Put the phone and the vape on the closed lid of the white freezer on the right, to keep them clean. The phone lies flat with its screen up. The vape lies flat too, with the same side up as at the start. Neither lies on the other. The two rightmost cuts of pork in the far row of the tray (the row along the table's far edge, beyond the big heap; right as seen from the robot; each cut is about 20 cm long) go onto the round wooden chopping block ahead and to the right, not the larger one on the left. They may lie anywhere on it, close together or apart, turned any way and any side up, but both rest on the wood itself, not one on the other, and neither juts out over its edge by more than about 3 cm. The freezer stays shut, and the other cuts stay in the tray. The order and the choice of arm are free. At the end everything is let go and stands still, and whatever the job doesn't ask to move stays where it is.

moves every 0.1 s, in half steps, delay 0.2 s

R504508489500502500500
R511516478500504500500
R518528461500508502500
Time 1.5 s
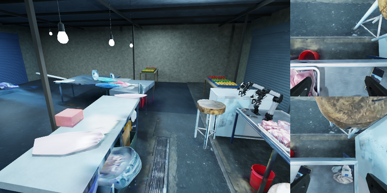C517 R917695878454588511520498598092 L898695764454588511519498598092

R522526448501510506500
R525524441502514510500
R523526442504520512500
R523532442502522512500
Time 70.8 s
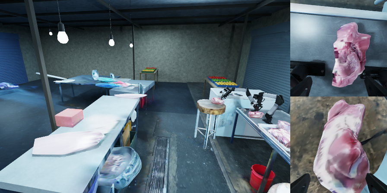C517 R862723920446580525541499591091 L946727803492600502510499600091

R567442411501496506500 L445456434500514514500
R565450413499496506500 L445458436498516514500
R568458416 L446458438498518514500
R570464420498498502500 L444458440498520514500
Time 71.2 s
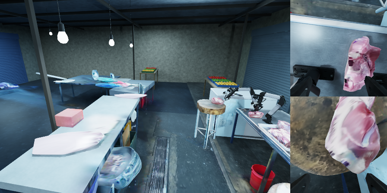C517 R871722908447582523537499593091 L936723792487599502506499600091

R572466418 L444458440500520514500
R572466418498500502500 L444458442500522514500
R574468419498500502500 L445458446502522514500
R574470419496500501500 L442458452504522514500
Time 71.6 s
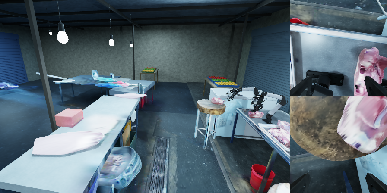C517 R880721896445581521534499594091 L927719781481598500505501600091

R577474421 L458468476504522512500
R577478421496500499500 L473480498505522507500
R583484422 L486486514505522505500
R585486424495500497500 L486486516507516505500
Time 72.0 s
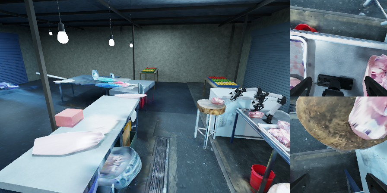C517 R887719885443580520532499595091 L920715770477597499506503600091

R587488424495502495500 L486486516507512507500
R591492425497502492500 L486486516507510507500
R596498426496502490500 L488488512505506505500
R602506429496504486500 L489492508505504505500
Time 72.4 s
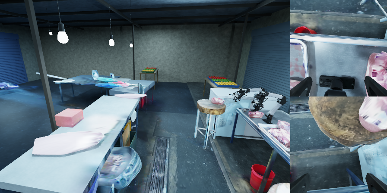C517 R895717873440578518528499596091 L920714771477597501512502599091

R605508435496504486500 L491496506
R605510437496504486500 L492498503
R608514441498506486500 L494500501
R611514444498506484500
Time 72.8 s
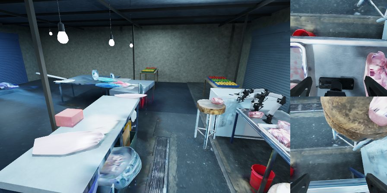C517 R903716861438577516525500597091 L919713773476597504515500599091

R611516448498506484500
R611518456499508484500
R613520460501510484500
R612522466504510485500
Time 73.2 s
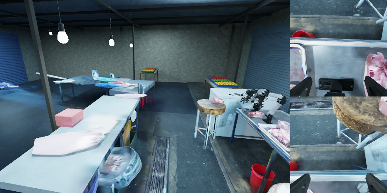C517 R912716848437577512520502598091 L919713773475597504515500599091

R613522472504512485500
R612522480506512487500
R609520487508514487500
R609522495508516489500
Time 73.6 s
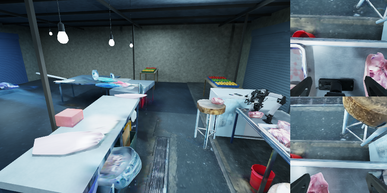C517 R923717835437578507515504599091 L918713773475597504515500599091

R606522504511518490500
R601520509513518492500
R595520513515518494500
R590516518517518495500
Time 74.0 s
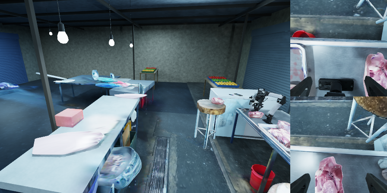C517 R936719823438579501511507599091 L918713773475597504515500599091

R582512520518518497500
R576504520516518501500
R570494517515518504500
R565486516513516506500
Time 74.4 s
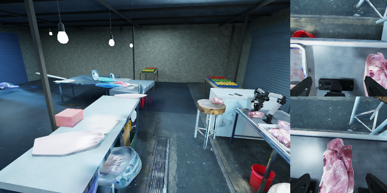C517 R950725814442581501510505599091 L918713773475597504515500599091

R539480532513516508500
R530484538515514508500
R523486541515512508500
R526488534520508509500
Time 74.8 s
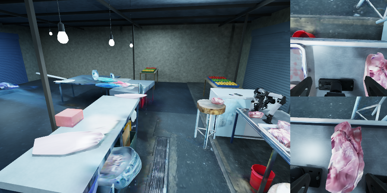C517 R961728807442582501512507599091 L918713773475597504515500599091

R516484540519506507500
R507486545519506507500
R500488549519506507500
R500492549519504507500
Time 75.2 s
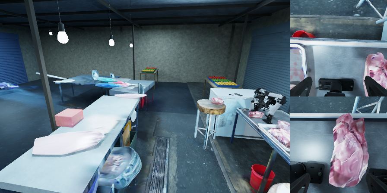C517 R966731804442581502513507599091 L918713773475597504515500599091

R500496549521504507500
R500498549521502507500
R499500547521502507500
R499502545519502507500
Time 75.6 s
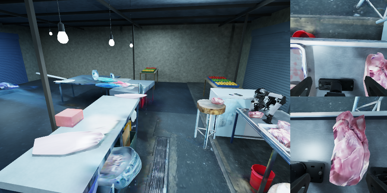C517 R967732803442581502514508599091 L918713773475597504515500599091

R497500545519502505500
R495494547519502505500
R493490548519502505500
R494486550521502505500
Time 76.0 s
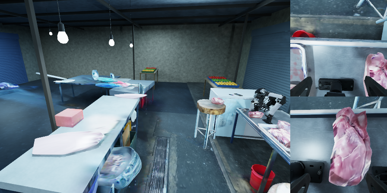C517 R968735803441581502514508599091 L919713773475597504515500599091

R494486552521502507500
R492486552521502507500
R492486552521502507500
R490486552523502506500
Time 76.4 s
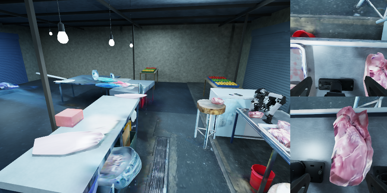C517 R969735802442581501514509599091 L919713773475597504515500599091

R490486552523500506500
R489486548523500504500
R491486544521500505500
R492488538517500503500
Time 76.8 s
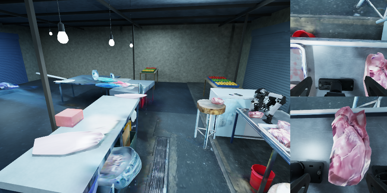C517 R969735804441581503515507599091 L919713773475597504515500599091

R492488530513500504500
R494490523510500502500
R496494515507500503500
R497496507
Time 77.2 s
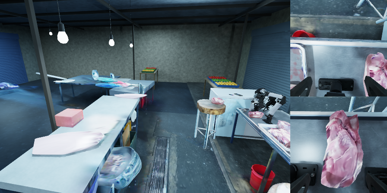C517 R968734807440580508515502599091 L919713773475597504515500599091

hold
hold
hold
hold
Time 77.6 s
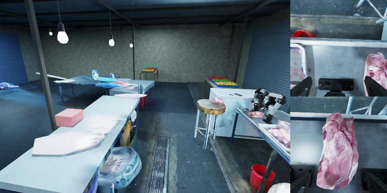C517 R968734809440579510515499599091 L919713773475597504515500599091

R484518501498494500500
R468538505498490500500
R456556503498490498500
R452562489493490497500
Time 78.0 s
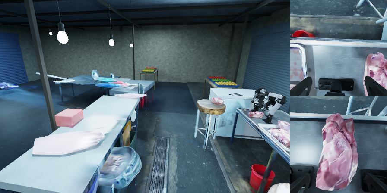C517 R967734810439578510514498599091 L919713773475597504515500599091

R456558475491490497500
R462552467490490500500
R469546470492490499500
R480536477496492499500
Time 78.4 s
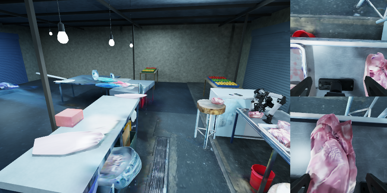C517 R959743814439578511514497599091 L919713773475597504515500599091

R482530478495492497500
R482524478494494499500
R480526479494496499500
R482522478492496499500
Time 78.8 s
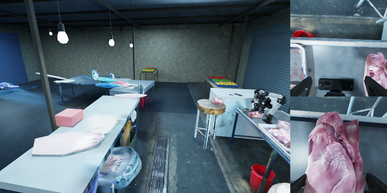C517 R956748813439579510511497599091 L919713773475597504515500599091

R482522478492496499500
R482520478492496499500
R482520478492496499500
R486516478492498499500
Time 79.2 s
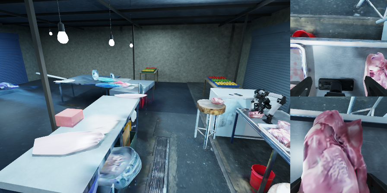C517 R954751814439579510511496599091 L919713773475597504515500599091

R490512475492498499500
R492508477492498499500
R493508479492498499500
R493508479494498499500
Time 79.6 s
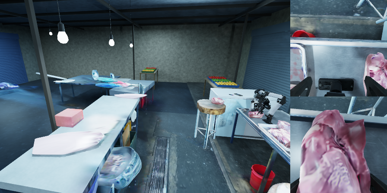C517 R953752814439579509511497599091 L919713773475597504515500599091

R495508481494498499500
R495506483494498499500
R498506486
R499506492
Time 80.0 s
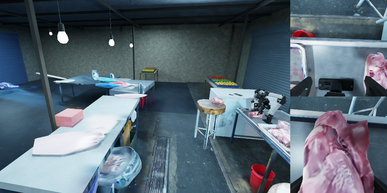C517 R952752812439579508510498599091 L919713773475597504515500599091

R501504496
R502502498
R502502500
hold
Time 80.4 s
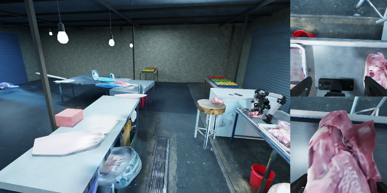C517 R952753811439579506509500600091 L919713773475597504515500599091

hold
hold
R502500502500500500460
R500500502500500500460
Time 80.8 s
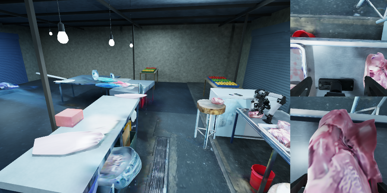C517 R952753811439579506509500600091 L919713773475597504515500599091

R500500500500500500460
R500498498500500500460
R500498498500500500460
R500498498500500500460
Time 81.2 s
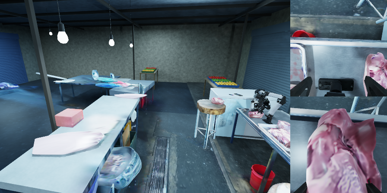C517 R952753811440579506510499600063 L919713773475597504515500599091

R500498498500500500460
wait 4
R500478498
R500456498
R496420501
R490386502
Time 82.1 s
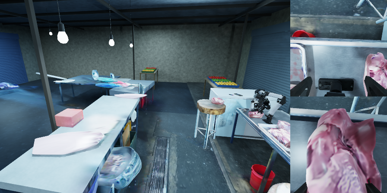C517 R952753811440580507510499599062 L919713773475597504515500599091

R464358514497500509490
R433338527495502519490
R434366533496502525490
R430386541502500528490
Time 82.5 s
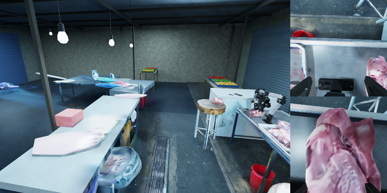C517 R954745810449586507510498599061 L919713773475597504515500599091

R426404546504496526490
R412406544500498526490
R399398542494500529490
R396396533491496532490
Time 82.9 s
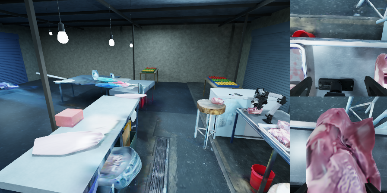C517 R946737817450586511512494599061 L919713773475597504515500599091

R395400525489494532490
R391400517486492537490
R384396512484492539490
R380392511482494543490
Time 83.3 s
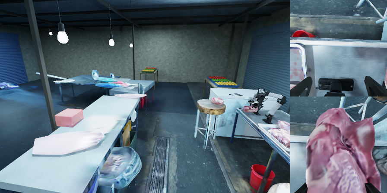C517 R936734827454587517515489598061 L919713773475597504515500599091

R396394496483494545490
R392394497485494547490
R385396502485496545490
R394400494483498545490
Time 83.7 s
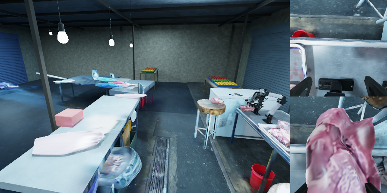C517 R928731833455588516514490598061 L919713773475597504515500599091

R382392506486502551490
R398392494486500553490
R387388500486498553490
R396388496486500553490
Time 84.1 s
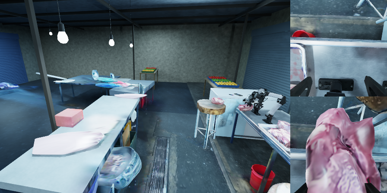C517 R922731837458589515513490599061 L919713773475597504515500599091

R406390493486502553490
R393386501486502555490
R400386495486502555490
R402388495486502555490
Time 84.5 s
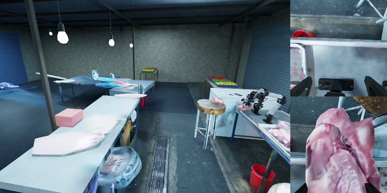C517 R918731839458590514512490599061 L919713773475597504515500599091

R389382505489502558490
R397382500489502556490
R401382499489504558490
R409382490491502558490
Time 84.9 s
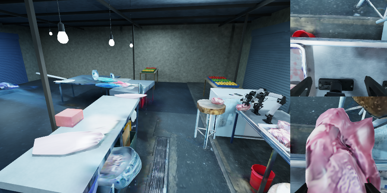C517 R915731841459590513512491599061 L919713773475597504515500599091

R393380503491502558490
R395380502491502558490
R399382502491504558490
R410380494491504560490
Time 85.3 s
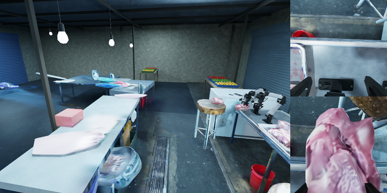C517 R912731843459590513513492599061 L919713773475597504515500599091

R417380489491502558490
R396378506491502558490
R396378506491502558490
R401384503491504556490
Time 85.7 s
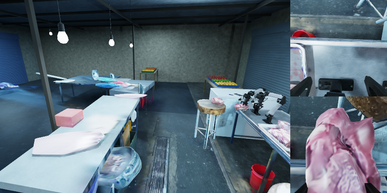C517 R910731844459590513513492599061 L919713773475597504515500599091

R393396513494504554490
R384404524494502550490
R388406524494502550490
R377398531496502553490
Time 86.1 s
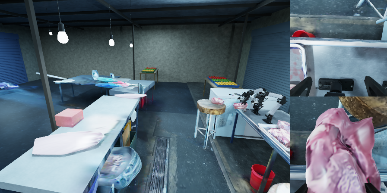C517 R905727846454588512514494599061 L919713773475597504515500599091

R393392515497500555490
R401390501495498556490
R393390513495498556490
R400392510494498554490
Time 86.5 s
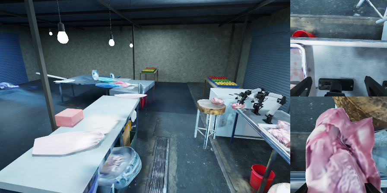C517 R899729852456589513517494598061 L919713773475597504515500599091

R383392527497500555490
R394392521498502555490
R402390509498500555490
R390388519499500557490
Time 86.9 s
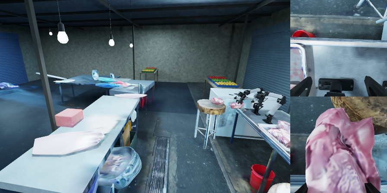C517 R895729855456589512517495598061 L919713773475597504515500599091

R397386514499498557490
R401388512498500555490
R391386525499500557490
R398386518498500555490
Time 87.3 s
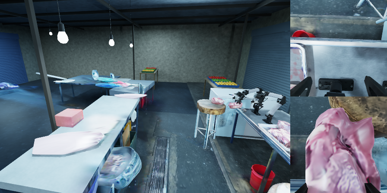C517 R891729858455589512517495598060 L919713773475597504515500599091

R403386515498500555490
R395386527501500557490
R400386518501498557490
R403384515501500557490
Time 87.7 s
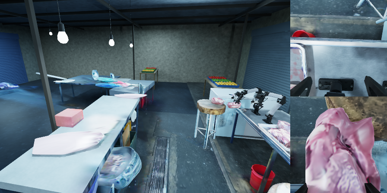C517 R887729860455588512518496598060 L919713773475597504515500599091

R412384508501500557490
R398380520501500557490
R398380520501498557490
R402380517501500557490
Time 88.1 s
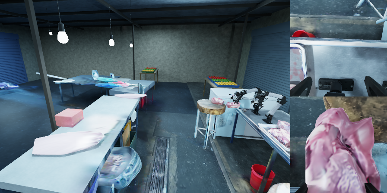C517 R885730862455588512518496598060 L919713773475597504515500599091

R415382511503498556490
R400382522503498556490
R400382520503498556490
R403382517503500556490
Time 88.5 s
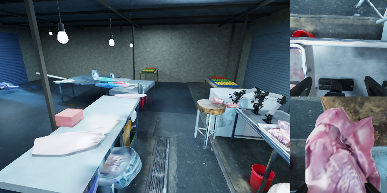C517 R882730865454588512519496598060 L919713773475597504515500599091

R415380511503500556490
R420376505503498556490
R420376505503498556490
R420376505503498556490
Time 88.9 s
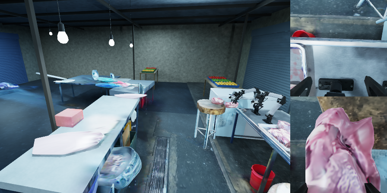C517 R880730867454588512519496598060 L919713773475597504515500599091

R402382523502500554490
R389398542504500552490
R380420559503502546490
R377452568504502538490
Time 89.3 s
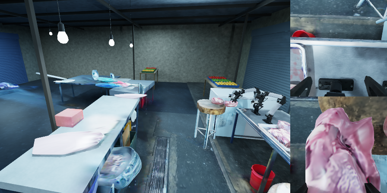C517 R875723867447584512519498598060 L919713773475597504515500599091

R381472565505502530490
R386476558504500528490
R385466553505498530490
R386458548503498532490
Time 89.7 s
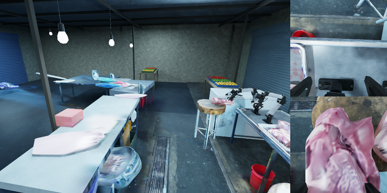C517 R863722878443581515523498597060 L919713773475597504515500599091

R390456548503498532490
R414456534505498530490
R424464530504498526490
R429468525504498524490
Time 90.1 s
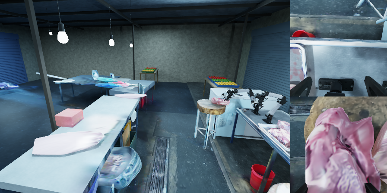C517 R850723885441579515524499597060 L919713773475597504515500599091

R423466526504498524490
R431462523504498526490
R441462521502498526490
R448462518502498526490
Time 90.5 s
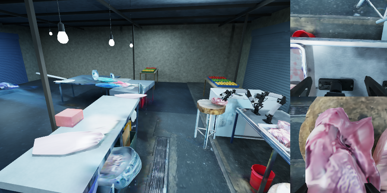C517 R844726889441579516524498597060 L919713773475597504515500599091

R450462516504498526490
R448462516504498526490
R446462515504498526490
R446460515504498526490
